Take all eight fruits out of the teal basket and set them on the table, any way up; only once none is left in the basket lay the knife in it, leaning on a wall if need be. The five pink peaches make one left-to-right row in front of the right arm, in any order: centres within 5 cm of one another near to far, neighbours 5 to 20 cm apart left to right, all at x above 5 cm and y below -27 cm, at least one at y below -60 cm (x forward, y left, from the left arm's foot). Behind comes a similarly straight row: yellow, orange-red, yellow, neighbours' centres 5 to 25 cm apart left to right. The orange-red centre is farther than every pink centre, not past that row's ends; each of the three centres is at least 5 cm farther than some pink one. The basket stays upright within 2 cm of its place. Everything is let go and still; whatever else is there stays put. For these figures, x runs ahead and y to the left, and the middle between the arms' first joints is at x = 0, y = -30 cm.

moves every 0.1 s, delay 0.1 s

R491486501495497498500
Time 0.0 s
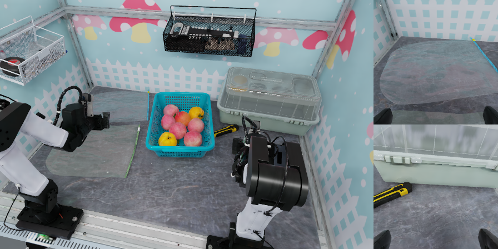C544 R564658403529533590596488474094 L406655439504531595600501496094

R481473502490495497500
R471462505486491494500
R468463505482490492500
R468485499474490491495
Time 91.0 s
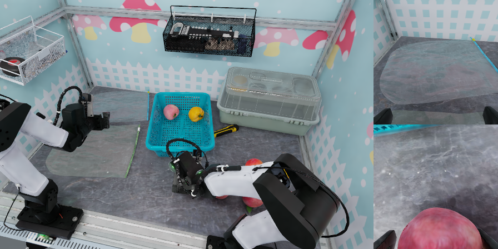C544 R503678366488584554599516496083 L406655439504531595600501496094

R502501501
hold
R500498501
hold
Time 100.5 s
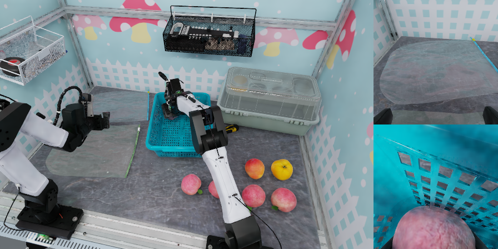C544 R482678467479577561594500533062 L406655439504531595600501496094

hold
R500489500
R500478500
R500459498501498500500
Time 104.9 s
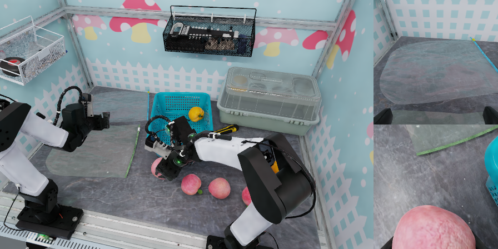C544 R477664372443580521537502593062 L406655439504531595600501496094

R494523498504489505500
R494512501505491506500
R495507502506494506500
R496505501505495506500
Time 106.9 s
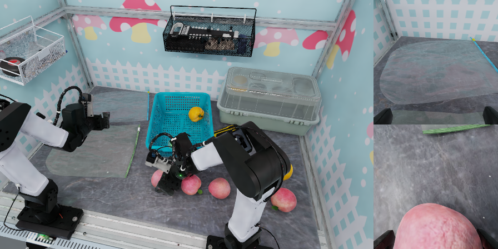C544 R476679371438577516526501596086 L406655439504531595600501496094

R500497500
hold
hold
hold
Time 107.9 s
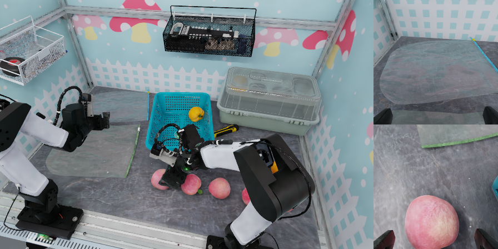C544 R480661372436574522528495596086 L406655439504531595600501496094

R519449517500502481500
R524472525498503479507
R528489529498503479507
R530502531497503480500
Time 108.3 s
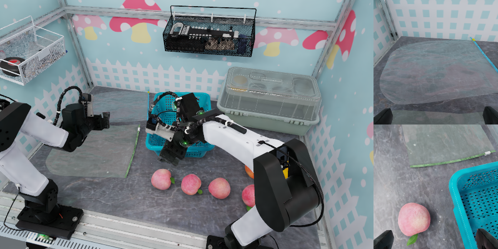C544 R483643381445579528528485595092 L406655439504531595600501496094

R523506520497502484500
R519503525500501486500
R519502530502501487500
R520501541503501486500
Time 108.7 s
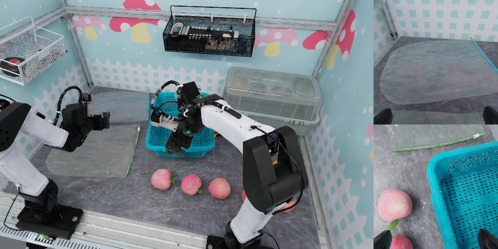C544 R488643390456585529527482595092 L406655439504531595600501496094

R517503532502501488500
R517505531502501488500
R518506533502501487500
R520506542503502486500
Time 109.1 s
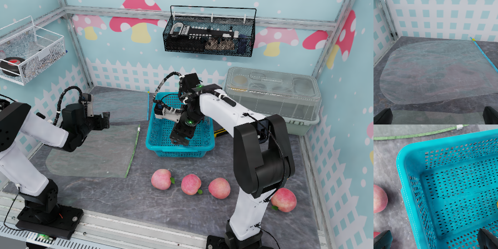C544 R493643400464588532526476594092 L406655439504531595600501496094

R517506533503502488500
R518507532502502488500
R518507534503501487500
R520506544504502486500
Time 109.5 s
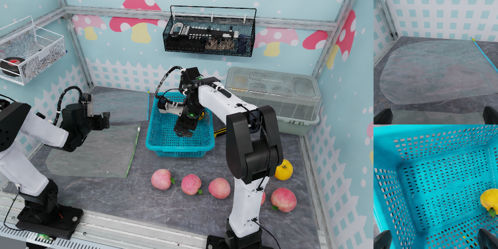C544 R497644411472589536525470592092 L406655439504531595600501496094

R518508533502502488500
R518510532502502488500
R519511533502502487500
R520511542503502486500
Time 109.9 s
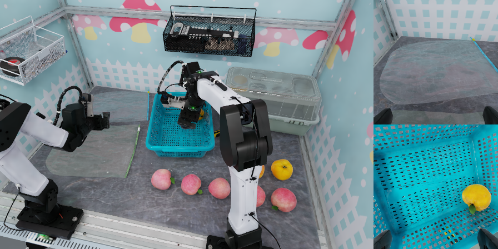C544 R501645423481589541523464590092 L406655439504531595600501496094

R518511533502502488500
R519514532501502488500
R518515533501502488500
R518515538502502487500
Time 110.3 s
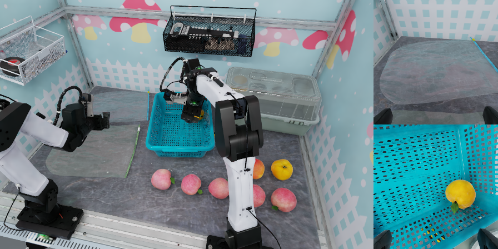C544 R504647434489589545520458589092 L406655439504531595600501496094

R517517530501502489500
R516520523500502489500
R513519519500502491500
R511517519501502492500
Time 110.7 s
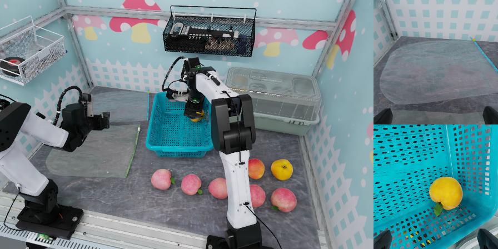C544 R508651442496588546518455587092 L406655439504531595600501496094

R509516518501502492500
R509514517501502493500
R508512516502502494500
R507511514502502495500
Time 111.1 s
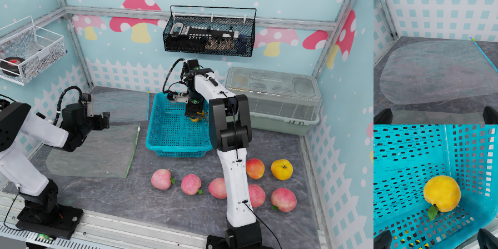C544 R509654446500588547516454587092 L406655439504531595600501496094

R507511514501502495500
R507512514501502495500
R507512514501502495500
R507511509500502496500
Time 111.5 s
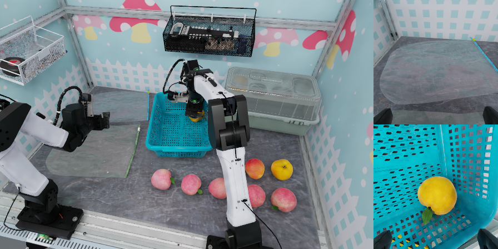C544 R509656448501588548515452587092 L406655439504531595600501496094

R506508508501502496500
R505506507501502497500
R504506507501502497500
R504507506500502497500
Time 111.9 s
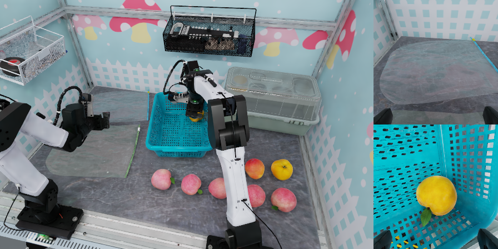C544 R510656448502588548515452586092 L406655439504531595600501496094

R504507506500502497500
R503507505
R503505502
R502502501
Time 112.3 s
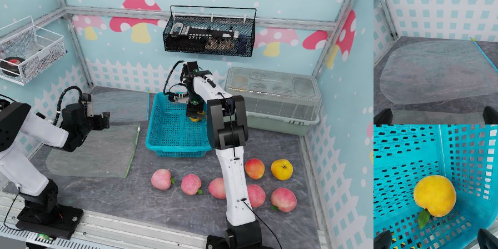C544 R511658450505588548515452586092 L406655439504531595600501496094

hold
hold
hold
hold
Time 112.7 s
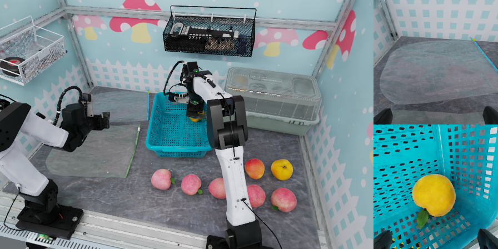C544 R511658450505587549515451586092 L406655439504531595600501496094

hold
R502514507499499501495
R504526514499498503495
R505530516499498503500
R503531516500498503500
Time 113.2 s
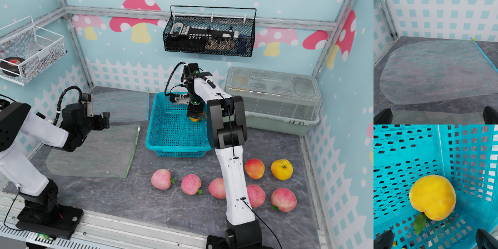C544 R513664453505588547515453587088 L406655439504531595600501496094

R498523516501498502500
R493516517503497503500
R492512516503497503500
R494510511502498502500
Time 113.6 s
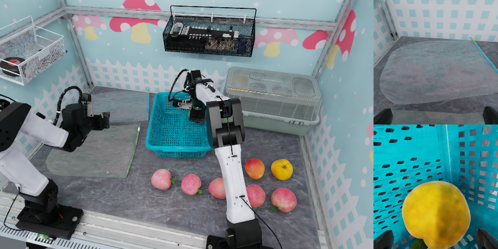C544 R514672457505588547515453587088 L406655439504531595600501496094

R496508509501498502500
R497507507
R497507507
R497508506
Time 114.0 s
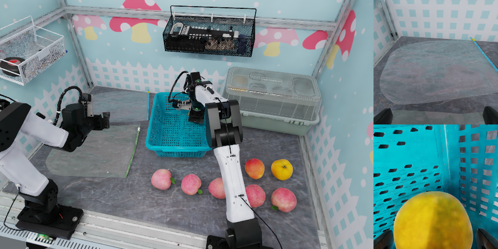C544 R514674459504588548515452587088 L406655439504531595600501496094

R497509506
R497509505
R497506504
R497503503
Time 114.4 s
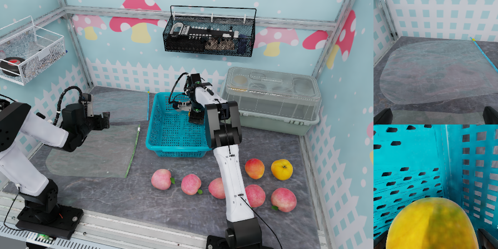C544 R514677460504588547515453587088 L406655439504531595600501496094

R496501503501499502495
R497501502501499502495
R496501502501499502494
R497501501500499501494
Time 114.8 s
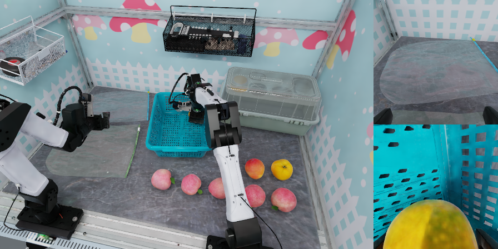C544 R513677461503587548515452586083 L406655439504531595600501496094

R498502500500499501494
R499502499500499500494
R499501499500500500494
R500502499499500500494
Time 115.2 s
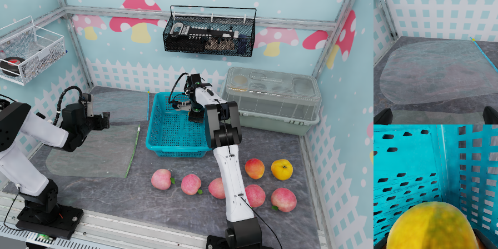C544 R513677462502587549515451586074 L406655439504531595600501496094

R501502498499500500494
R501502498499500500494
R501502498499500500494
R501502498499500500495
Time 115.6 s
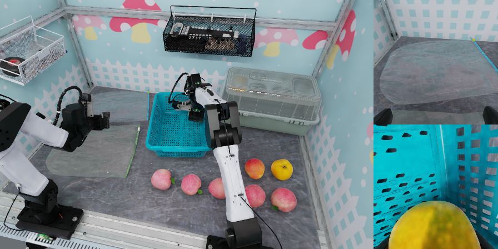C544 R513677462502587549515451586071 L406655439504531595600501496094

R501502498499500500507
R501502498
R500502498
R500501498
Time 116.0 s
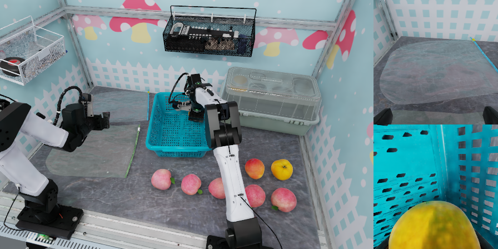C544 R513678461502588548515452586070 L406655439504531595600501496094

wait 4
R500489499
R500478499
R501458499502500500500
R501439500504499500500
R505426489503497500500
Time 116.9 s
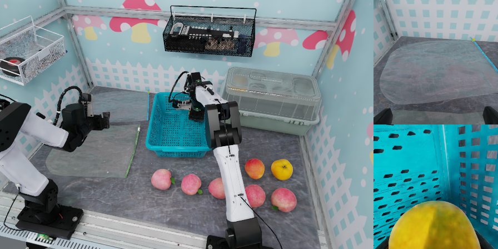C544 R513674460502589546514454587070 L406655439504531595600501496094

R509416478502496500500
R509430479502496500500
R513432469504495501500
R516440458503494501500
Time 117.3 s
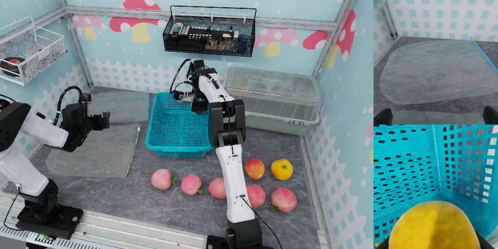C544 R516657455501589546511454588070 L406655439504531595600501496094

R517452451502494501500
R515452460506494501500
R513458467508494501500
R507468480508494501500
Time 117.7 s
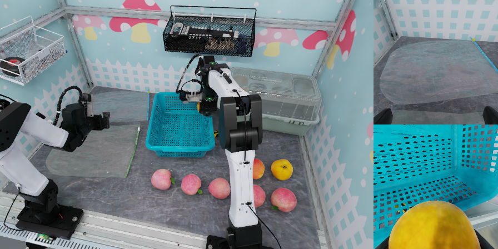C544 R523648437499591542507458590070 L406655439504531595600501496094

R507472480507494501500
R509473476507494502500
R512474467507494502500
R510471476508495501500
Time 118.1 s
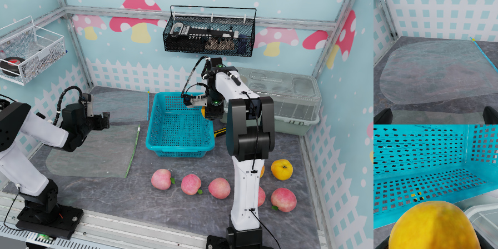C544 R527646427497591541503459591070 L406655439504531595600501496094

R509471478509495501500
R508476476508494501500
R512482466506494501500
R509481475506495501500
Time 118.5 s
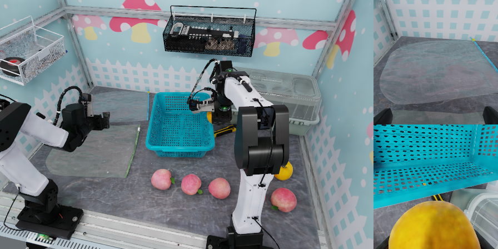C544 R531643416495590542500457590070 L406655439504531595600501496094

R509482477507495501500
R508488474507494501500
R512495465505494501500
R509491475505495501500
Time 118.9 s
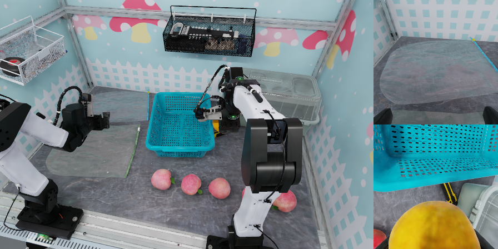C544 R536644405493590543498457590070 L406655439504531595600501496094

R507495481507494501500
R506505481506493501500
R508516473505493501500
R506506483506494500500
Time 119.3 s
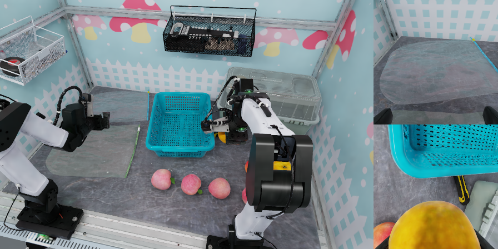C544 R539649395490590542495458590070 L406655439504531595600501496094

R502508493508494500500
R501514500508493500500
R502527497507494500500
R502518500507495500500
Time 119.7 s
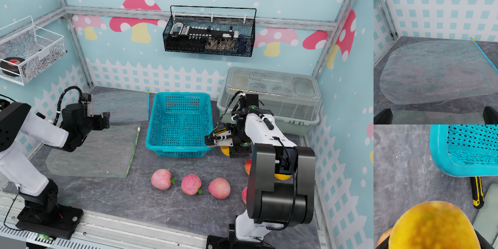C544 R541658389488591541491458590070 L406655439504531595600501496094

R500516507508495500500
R499513513510495500500
R499518512508495500500
R499520511506496500500
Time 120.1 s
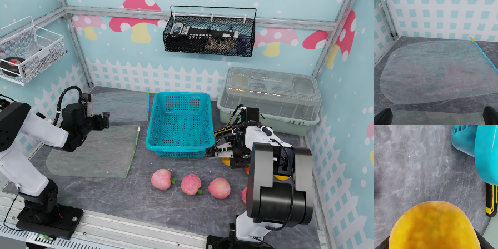C544 R541667388487590542488456589070 L406655439504531595600501496094

R499512512506497500500
R499507513507497500500
R499504512507498500500
R499505510506498500500
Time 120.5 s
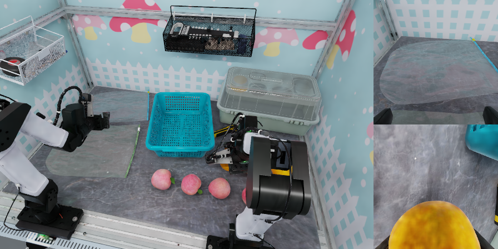C544 R541673388486589543485455588070 L406655439504531595600501496094

R500504508504499501500
R500503508504499501500
R500503508504499501500
R499504507504499500500
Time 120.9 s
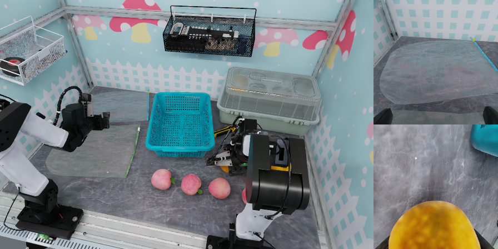C544 R541677389485589544485454588070 L406655439504531595600501496094

R499503507503499500500
R499499507504499500517
R499496507504499500517
R499496506503499500511
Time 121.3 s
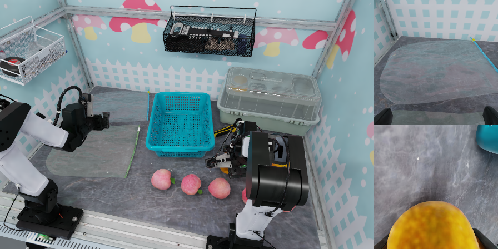C544 R541678389485588544485454587086 L406655439504531595600501496094

R498495505
R498496505
R498496505
R499496504
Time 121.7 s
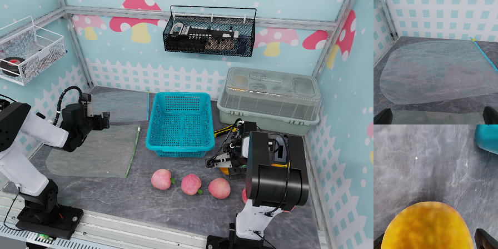C544 R541678390485588545485453587086 L406655439504531595600501496094

R499496503
R499497503
R499497503
R500497503
R501497503
R500497503
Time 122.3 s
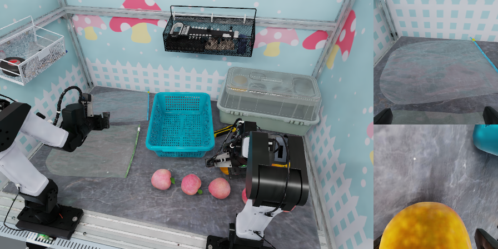C544 R541678390485588546485452587086 L406655439504531595600501496094

R500498502
hold
hold
hold
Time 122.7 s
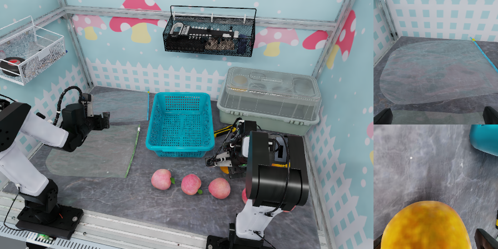C544 R541677390485588546485452586086 L406655439504531595600501496094

R503479493
R505458485
R504452485500507503500
R504460486497514506500
R501481487492520510500
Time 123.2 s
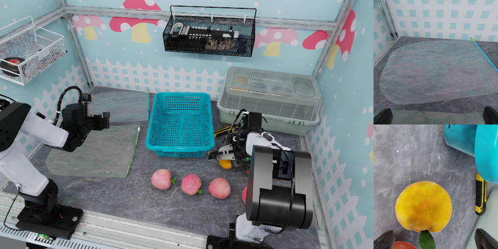C544 R542661391486583553487445583086 L406655439504531595600501496094

R501493488489525512500
R501492493490528512500
R502488499492529512500
R502487503493530511500
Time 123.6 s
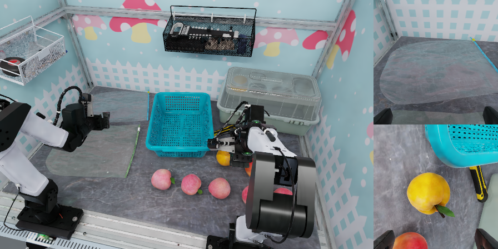C544 R542657390488585550512451586086 L406655439504531595600501496094

R502489504493530511500
R502493504492530511500
R503495504492531511500
R503496506492531511494
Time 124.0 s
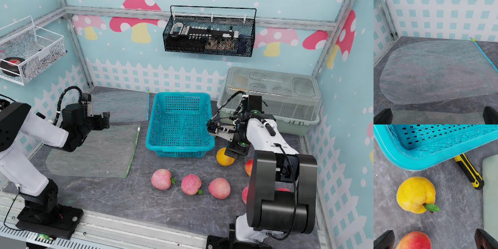C544 R542651394492586550543457580086 L406655439504531595600501496094

R503495507493531511494
R503496509493531511488
R503497509494531510488
R503498509494531510488
